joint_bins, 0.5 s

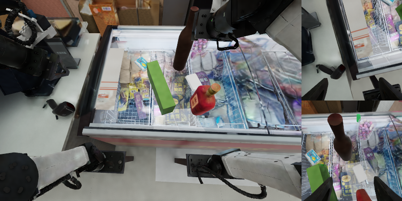R joints 19 86 90 -51 16 15, 395 -150 284, 71 -6 -70, -7 -100 2, 67. L joints 28 79 90 -83 13 42, 258 326 255, 38 -6 -93, -26 -96 -5, 80. Camera 23 10 545, 42 3 -90, 4 -100 -2

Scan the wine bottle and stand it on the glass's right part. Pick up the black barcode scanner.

143 151 135 158 151 135 181 153 144 117 128 131 191 213
